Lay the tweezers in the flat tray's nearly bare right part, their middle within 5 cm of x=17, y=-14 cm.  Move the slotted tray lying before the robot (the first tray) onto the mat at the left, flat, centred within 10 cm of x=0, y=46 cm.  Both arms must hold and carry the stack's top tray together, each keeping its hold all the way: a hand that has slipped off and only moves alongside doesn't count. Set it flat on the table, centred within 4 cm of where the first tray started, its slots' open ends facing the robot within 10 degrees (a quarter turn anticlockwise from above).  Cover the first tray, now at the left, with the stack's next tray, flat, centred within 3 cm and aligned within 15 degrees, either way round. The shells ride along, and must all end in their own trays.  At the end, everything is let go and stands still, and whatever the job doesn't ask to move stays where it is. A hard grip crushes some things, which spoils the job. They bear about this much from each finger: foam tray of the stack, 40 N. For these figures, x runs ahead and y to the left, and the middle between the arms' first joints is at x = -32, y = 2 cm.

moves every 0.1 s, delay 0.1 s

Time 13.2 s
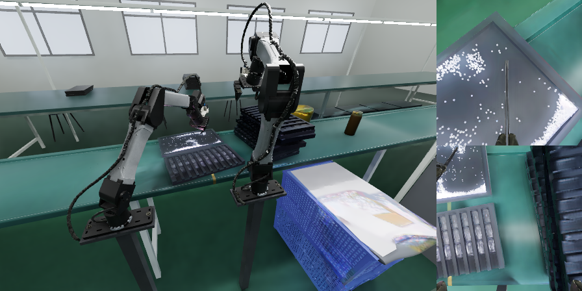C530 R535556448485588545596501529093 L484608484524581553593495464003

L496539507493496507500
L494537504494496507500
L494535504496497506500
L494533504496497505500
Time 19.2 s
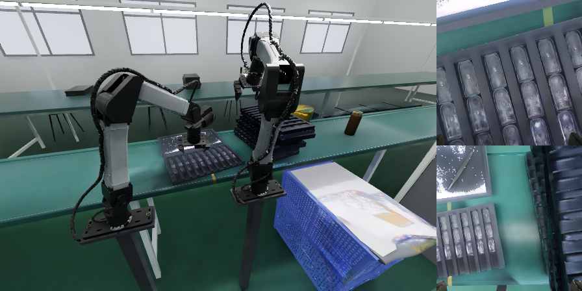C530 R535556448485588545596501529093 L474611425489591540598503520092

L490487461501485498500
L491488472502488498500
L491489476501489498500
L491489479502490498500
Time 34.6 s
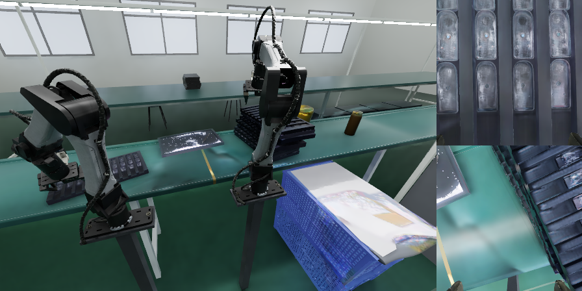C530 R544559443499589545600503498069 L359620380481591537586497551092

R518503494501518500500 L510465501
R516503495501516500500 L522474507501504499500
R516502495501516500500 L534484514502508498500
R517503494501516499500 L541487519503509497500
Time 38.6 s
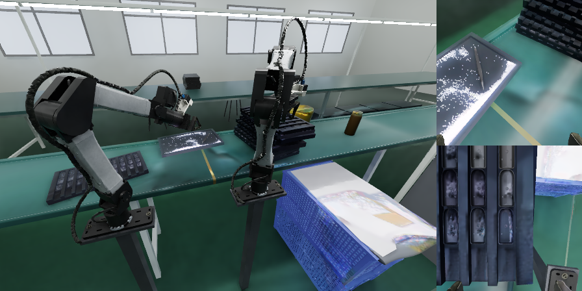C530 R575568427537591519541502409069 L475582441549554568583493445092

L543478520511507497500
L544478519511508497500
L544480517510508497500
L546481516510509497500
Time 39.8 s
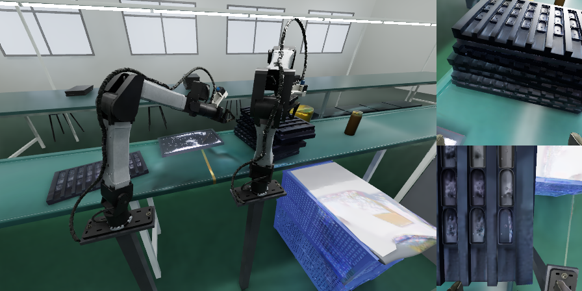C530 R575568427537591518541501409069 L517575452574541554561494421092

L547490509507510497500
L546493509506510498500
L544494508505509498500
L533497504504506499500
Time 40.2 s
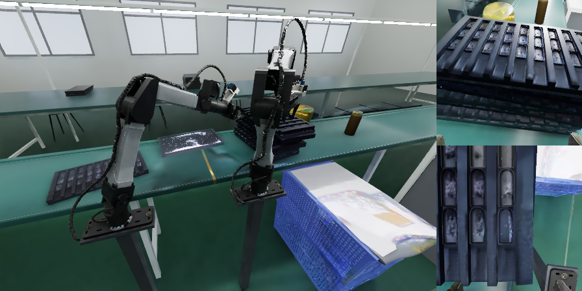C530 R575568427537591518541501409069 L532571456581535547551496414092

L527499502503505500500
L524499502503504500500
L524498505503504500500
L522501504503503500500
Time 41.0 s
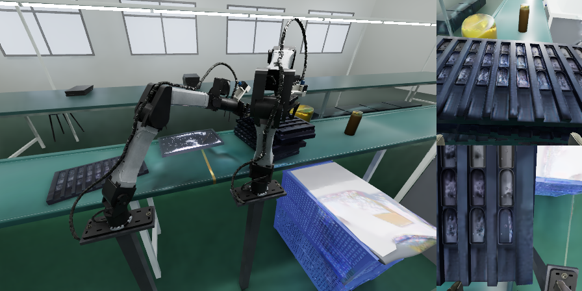C530 R575568427537591518541501409069 L544569458587532539541498409092

L515503502
L514504502502501501500
L511504501
L508504501
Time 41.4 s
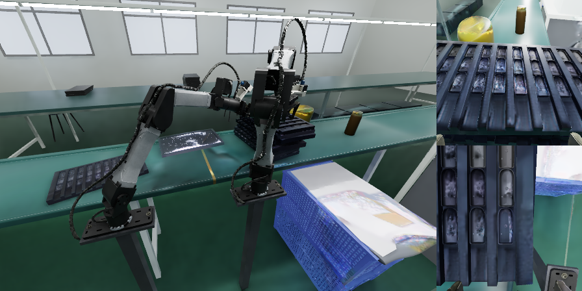C530 R575568427537591518541501409069 L547569459588531537539498408092

L506504501
L506504501
L506503502
L505504501
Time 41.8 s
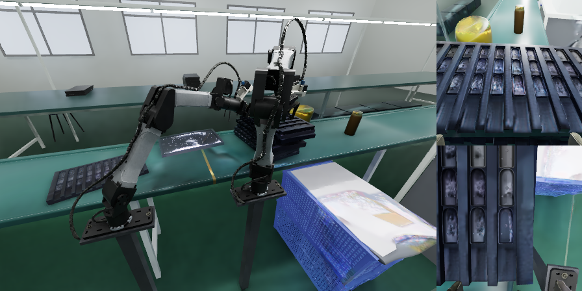C530 R575568427537591518541502409069 L548569458588532536538498408092

L503503502
L500500504
L499498504
L499498504
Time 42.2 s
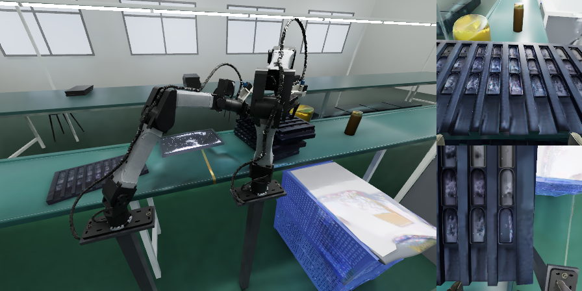C530 R575568427537591518541502409069 L549570458587532536539499408092

L499498503
L500497502
L500497501
L500498501
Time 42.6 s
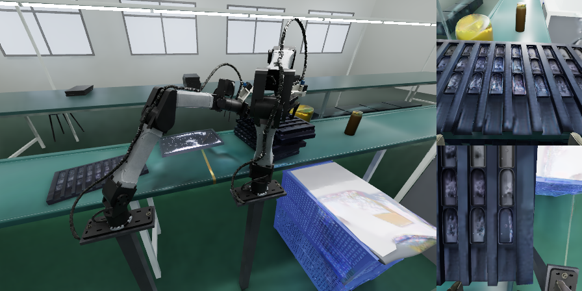C530 R575568427537591518541502409069 L549570458587532537540499408092

hold
hold
hold
hold
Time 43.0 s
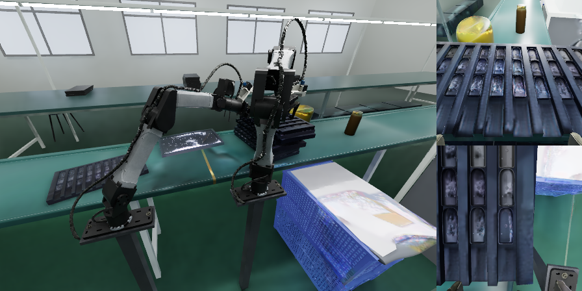C530 R575568427537591518541502409069 L549570459587532538540500408092

hold
R501510500 L512503505501501500500
R502520501499501499500 L523506509502501500500
R501520501 L521508508
R502515502 L519519503499501504500
R503509502504502497500 L515523500498501505500
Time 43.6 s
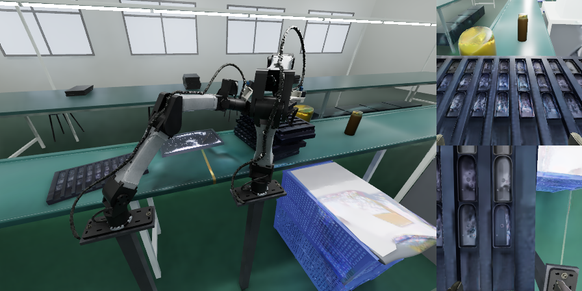C530 R575575427535592515541499409069 L555569463588528538539503408092

R503509501503502497500 L514520502499501504500
R503505500503501497500 L508518500498501503500
R503504501503501497500 L505518499497500503500
R503505501502501497500 L503517498498500503500
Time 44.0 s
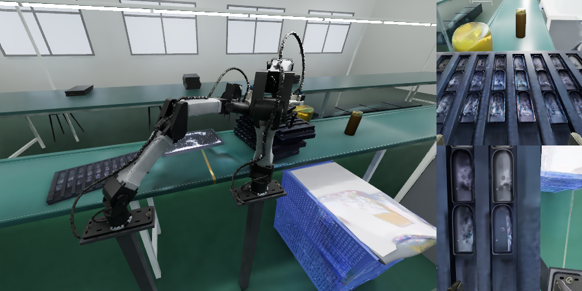C530 R575578427536592516540500409069 L559574464588529537538503408092

R503506500502501498500 L504515498498500502500
R503503500 L504514497
R502503499502501498500 L504515497
R502503499502500497500 L504514498
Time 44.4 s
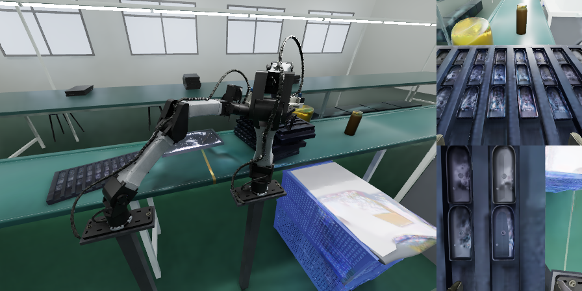C530 R575581428536592516540500409069 L559576464588530538538503408092

R502505498 L505516498
R502505499 L505518498
R503502500 L504517498
R503499500 L503514497
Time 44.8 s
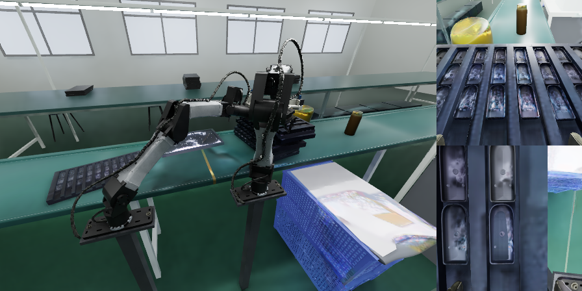C530 R575583428536592516540500409069 L560578464588529538538503408092

R503498499 L502511497
R502498498 L502510497
R502498498 L502510497
R502498498 L502511497
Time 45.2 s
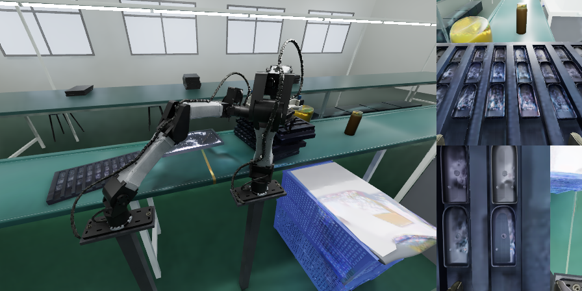C530 R575583428536592517540501409069 L560578464588529538538503408092

R502498498 L502511497
R501499499 L501509498
L500506499
L500505499
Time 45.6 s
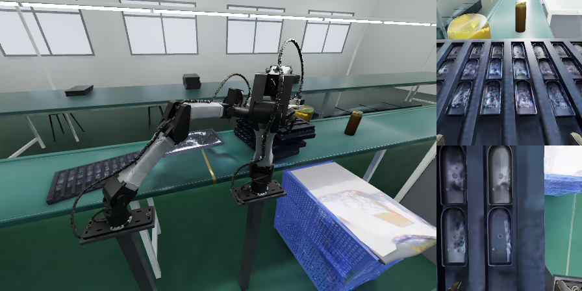C530 R576583427538591517540501408069 L560580464588530537538503408092

L500505499
L499505499
L499505499
L499505499
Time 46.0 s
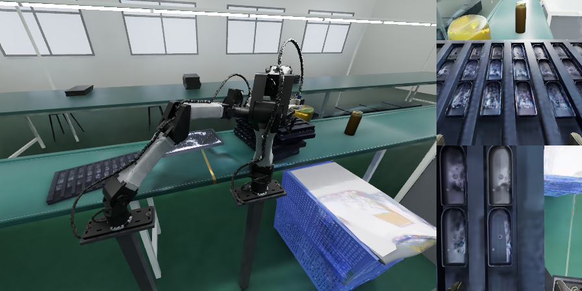C530 R576583427538591517540500408069 L561580464588529537538503408092

L499505499
L499505499
L499504499
L499504499
L499504499
R500500500500500501495 L499504499499500502495
R500500500500500501495 L499504499499500502495
R500500500500500501491 L499504499499500502491
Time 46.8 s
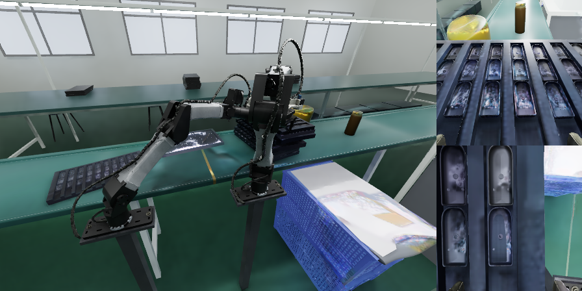C530 R576583427538591517540500408066 L561580463588529537538503407090

R500500500500500501491 L498504501499499502491
R500500500500500501491 L498503501499499502491
R500500500500500501491 L498503502500499502491
R499500500500500501491 L498503501500500502491
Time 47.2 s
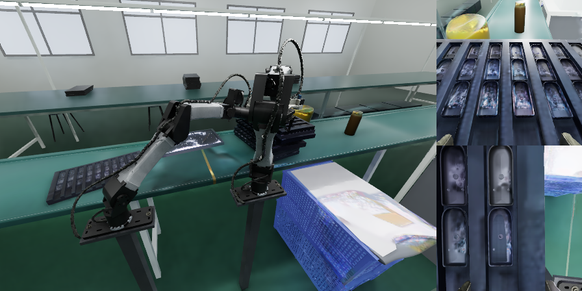C530 R576583428538591517540501408054 L561580463588530537538502408079

R499500500499500500491 L499503500500501502491
R499500500499500500491 L499502500501501501495
R500500499499500500495 L499501500501501501495
R501500499499501500495 L499501500501501501495
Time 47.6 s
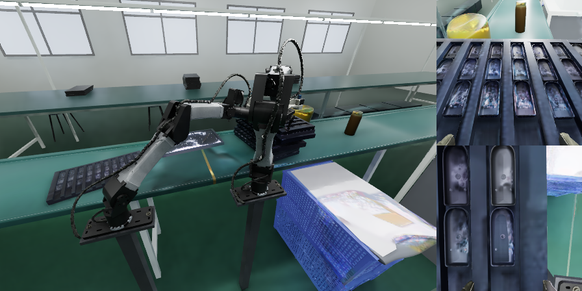C530 R576583428538591518540501408051 L561580463588530537538502408078

R499493498499500500495 L498493499501501501506
R497486498499500500506 L497485498
R496475497 L495474497
R495466496 L494466497
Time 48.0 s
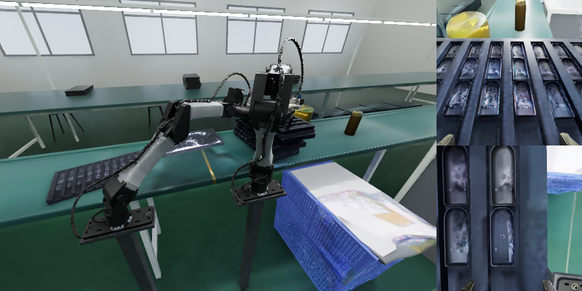C530 R575581427536592516540500408051 L560579463587532537538501408078

R497471497 L495470498
R499478499503500497500 L498475499504500498500
R501485501504500496500 L499481500505500498500
R502486503505499496500 L500482502505499497500
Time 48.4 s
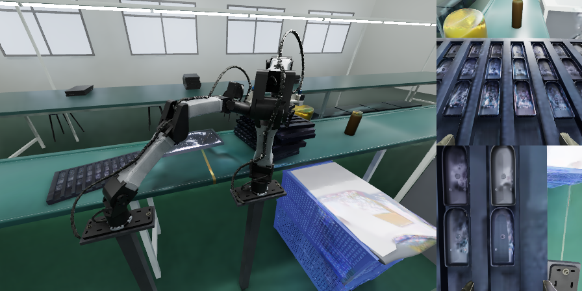C530 R573577425534593512539498408051 L559576462587535534537499407078

R503485505506498495500 L499480504507499496500
R503485505506498495500 L499480504507499496500
R504485505506499495500 L500481504506499496500
R504487505506499496500 L501483503506499497500
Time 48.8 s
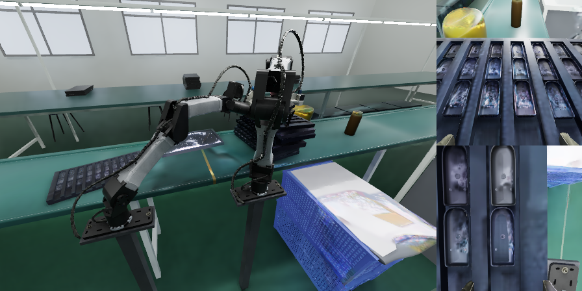C530 R573576426535593512539498408051 L559575462587535534537499407078

R503491504504499497500 L501487502505499498500
R503495503503499498500 L500492502503499499500
R503497503 L500496502
R502499502 L500498502
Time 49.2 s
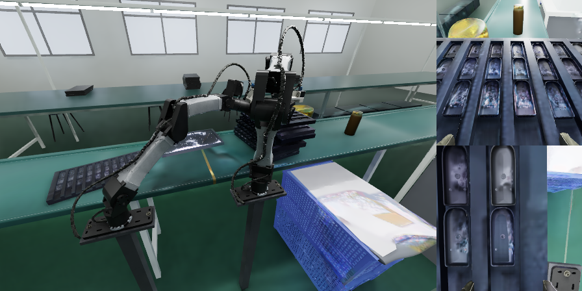C530 R574574426537592516539500408051 L559572462588532536537501407078

R502500501
hold
L500502500
R501502499 L500503499
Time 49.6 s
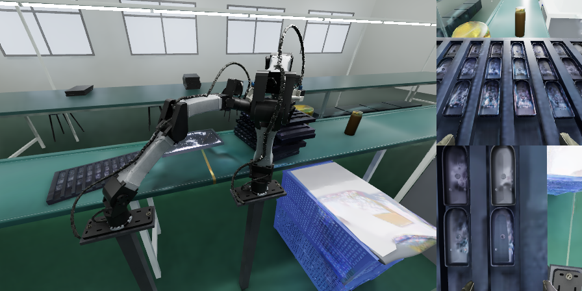C530 R574573427537591518540502408051 L559570463588531537538503408078

R500502499 L500504499
R500502499 L500504499
R500502499 L500504499
R500502499 L501504499
R500502499 L501504499
R495502497499497500500 L491504495499497500500
R490502495499493500500 L482504491499494500500
R484502493499489500500 L470503487500489500500
R480499494502487499500 L465498485502487500500
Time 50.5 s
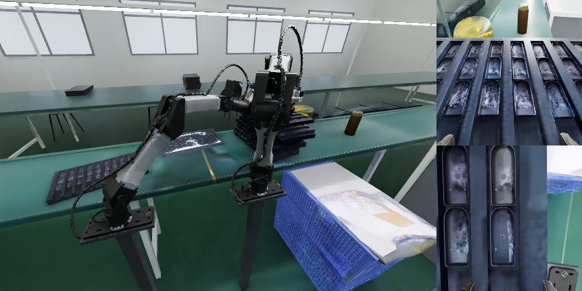C530 R572574425536592517544499410051 L556572460586532540542500409078

R479498495503485499500 L461496484503485500500
R478499496502484499500 L460498485503484500500
R478501497501483499500 L459501485502483500500
R477503498500483499500 L458503485501482500500
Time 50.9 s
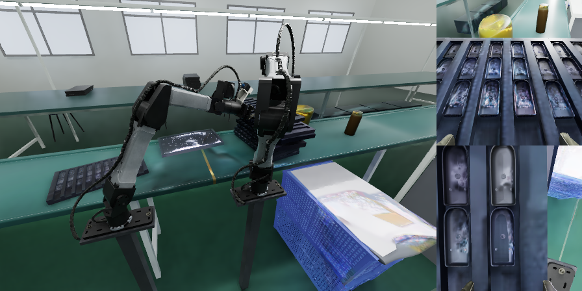C530 R565572423533591525558501419051 L543570455578531554557502418078

R476503498500483500500 L457505485500482501500
R475503498499483500500 L457505484500482501500
R474504499499482500500 L457505483500482502500
R473505499498482500500 L456506483499481502500
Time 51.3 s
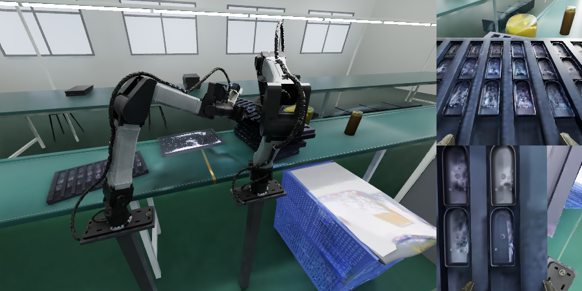C530 R557572423528590532573502431051 L530569450567529569571503430078

R472506500498482500500 L456508483499481502500
R471506500497481500500 L456508482498481502500
R469506500497481500500 L455509481498480502500
R469506501497481500500 L455509481498480502500
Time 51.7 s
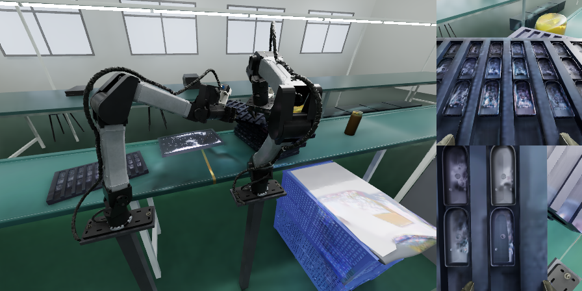C530 R548571424521590538585502447051 L516568445551529581584503446078

R467506502497481500500 L455509482498480502500
R465506504497481500500 L454509483498480502500
R463507505497480500500 L453510483497479502500
R461506506496479500500 L453509482497479502500
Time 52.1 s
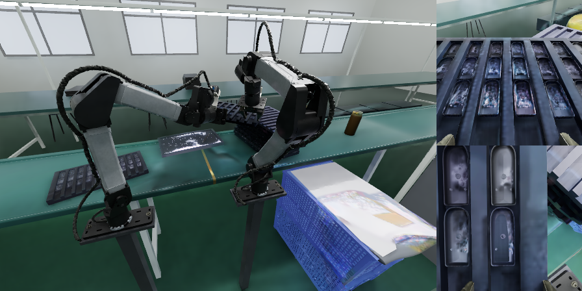C530 R538571426514590542594502466051 L502568440534528590593503464078

R463511505496479500500 L456514480498478502500
R464517504496478500500 L458519477498477502500
R472528499496478500500 L467530474498478502500
R478538496495480500500 L475539472497479503500
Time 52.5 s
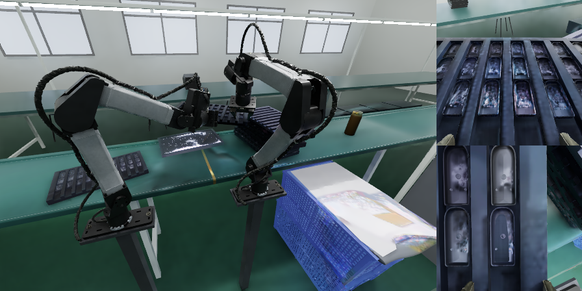C530 R528573429505589545599501487051 L490570434514528595599502485078

R485545492495482500500 L484544472498481503500
R491545492496483500500 L490546473498483503500
R493546492497484500500 L493547474499483503500
R492547491496484501500 L493545474499484503500
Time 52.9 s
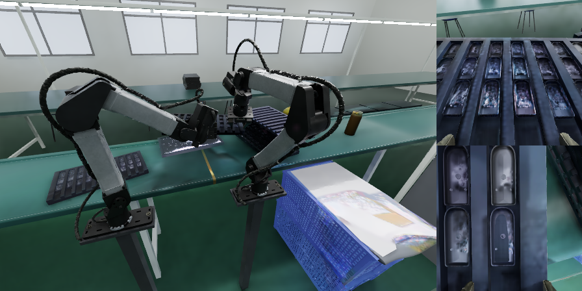C530 R525584427499590544600499504051 L487581426498529596600502502078

R491547491496484502500 L492545474499484503500
R489547490495484503500 L491545474499484504500
R488546491496484503500 L491544475500484504500
R487545490496484504500 L491543475500484505500
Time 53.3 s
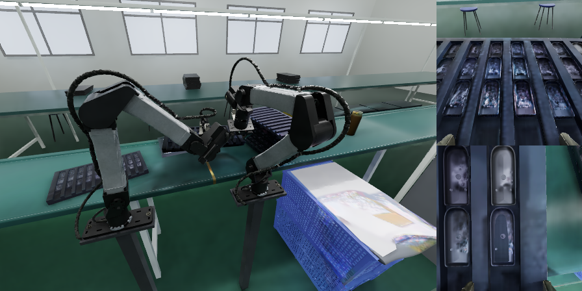C530 R526597426495590543598497518051 L488595419485530594599500516078

R487546491496486505500 L489543477500486506500
R486546491496488506500 L488542480500487507500
R486534492495492507500 L485528485499491508500
R487531493496495507500 L485525491500494508500
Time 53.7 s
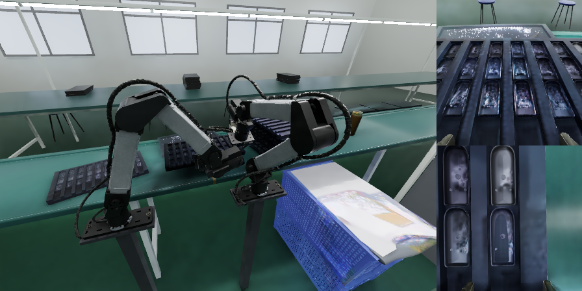C530 R526610425493590543595493530051 L490609413474531591596497528078

R488528494496497508500 L486522494499497509500
R490531494496498507500 L489526496499498508500
R492526493495498506500 L490522496499498507500
R493523493495498506500 L491520497498499506500
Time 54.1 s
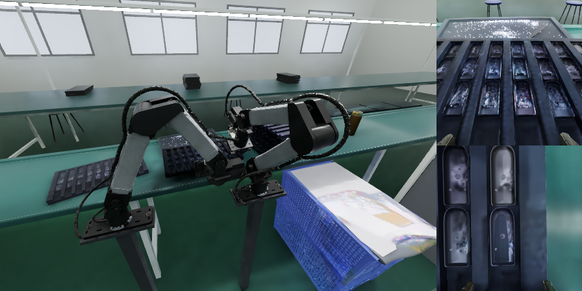C530 R525617424490590543594495533051 L489615412470530591595499531078

R493521493495499506500 L491518497498499506500
R493521492495499505500 L491518497498499506500
R493520492495499505500 L491518497498499505500
R493516492495499505500 L491514497498499505500
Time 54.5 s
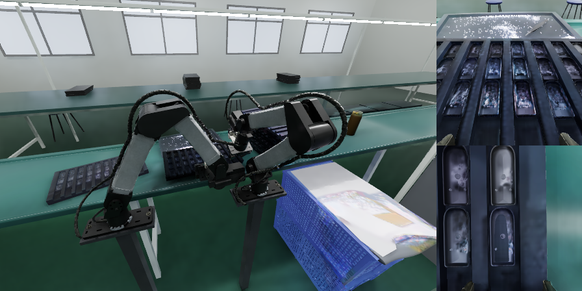C530 R525621425489590542594496533051 L489619412470529591595500532078

R493516492495499505500 L491514497498500505500
R493516492495499505500 L491514496498500506500
R493518492495499505500 L491516496498500506500
R493517492496499505500 L491515496498499505500
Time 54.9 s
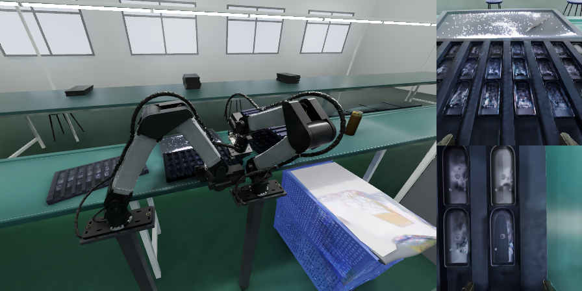C530 R525623425489590542594496533051 L489621412470529591595500532078

R492514492496499505500 L490512497498499506500
R493511492495499505500 L490509497498499506500
R494510492495500505500 L490508497498499505500
R494509492495500505500 L490508496498500505500
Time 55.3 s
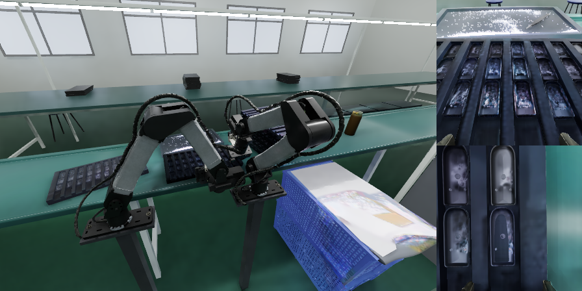C530 R525624425489590542594496533051 L489623412470529591595500532078

R493509491495499505500 L491507496498500505500
R494508492496499504500 L491507497498500505500
R495506493496500503500 L492506497498499504500
R497504494496500503500 L493505498498499504500
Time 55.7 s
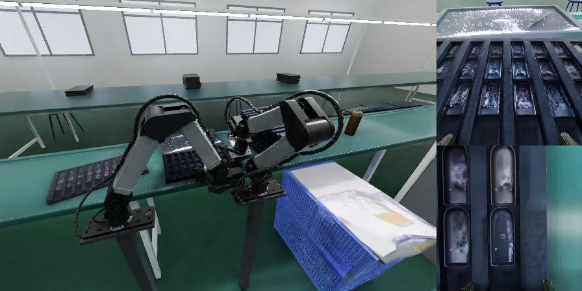C530 R524626424487590541594498533051 L488624412469529591595501532078

R498502495497500502500 L495503498499500503500
R498501496 L496503499
R498501496 L497503499
R500500497 L497503499
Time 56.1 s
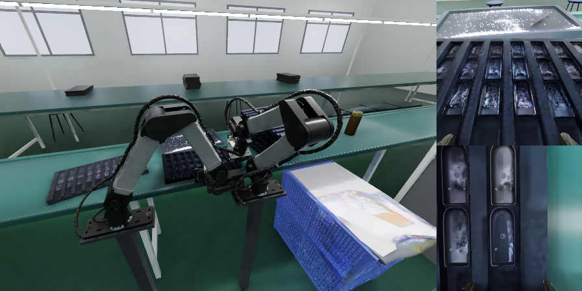C530 R524627424486591540594500533051 L487624411469528591595503531078

R500500497 L497503500
R500501497 L497503500
R500501497 L498503500
R500501498 L498503500
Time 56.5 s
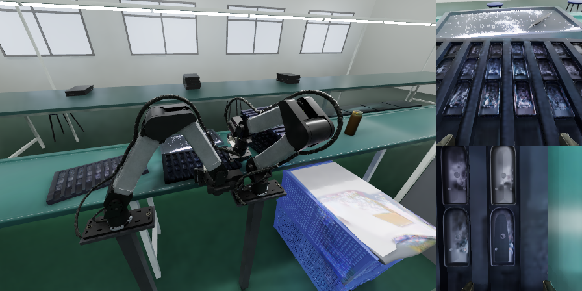C530 R524627423485591540594500533051 L487624411469527591595503531078

R501501498 L498504500
R501501498 L498504500
R501501498 L498504500
R500501498 L498504500
R500501498 L499504500
R500500499500500500518 L499502500499500500516
R500499500500500500518 L500500500500500500516
R502496502501501499512 L502496500501500498510
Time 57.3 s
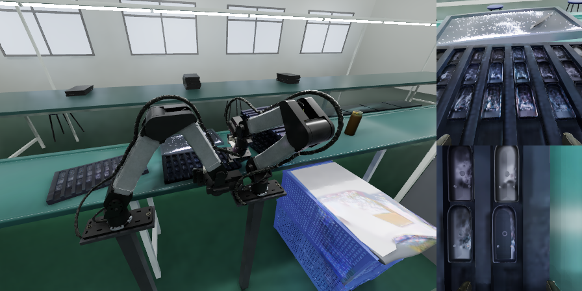C530 R523627422483591538594503534062 L486623411468525591595507531087

R504493505502502498500 L506496502499499493500
R504489508503502497500 L506493502499499493500
R503485510504502497500 L506489502499499493500
R503480511505502497500 L506483502499499493500
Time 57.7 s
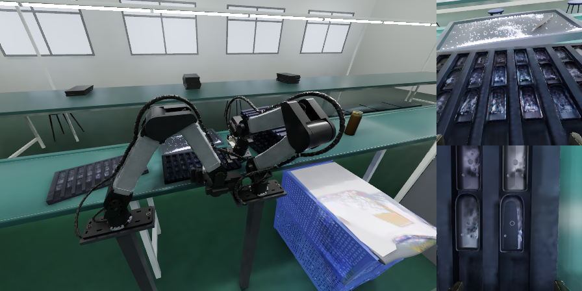C530 R522626421482592535593505535068 L485623411468524592595510530093

R504478510505502497500 L507477502500499492500
R506465510505505497500 L503462503499499491500
R507454510505507496500 L501446504500499488500
R510453512506512496500 L492442508501499484500
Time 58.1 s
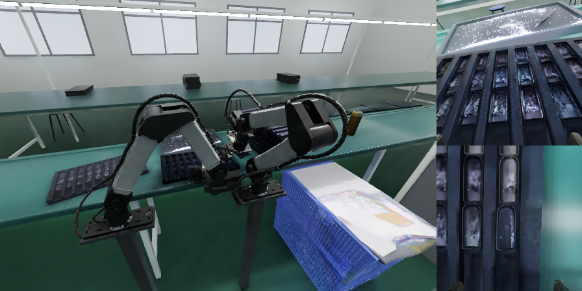C530 R522618422481591537594505535068 L483621410466528590594519529093

R513460512506517495500 L485444511502499480500
R516471510504519494500 L482454513502499479500
R517474511505521493500 L484460515502500478500
R518472514506523493500 L487461517502500476500
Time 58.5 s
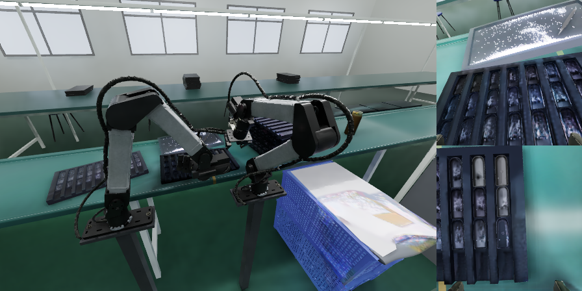C530 R522605424484589542596505526068 L471610410464535586593524530093

R517473515507523494500 L489461517503501475500
R518473516508524494500 L489459518504501475500
R518472517509524494500 L488458519505501476500
R517472517509524494500 L488458519505500476500
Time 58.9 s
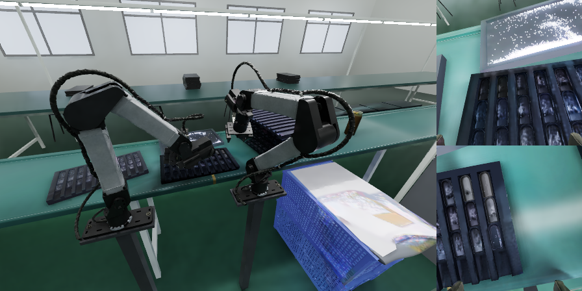C530 R524597425493588546599503510068 L458606412464546581593523528093

R517471518509524494500 L487457519506500476500
R518471518509525494500 L485456517506500477500
R518471517510524494500 L484457516507500478500
R519471517510524493500 L482456514507499480500
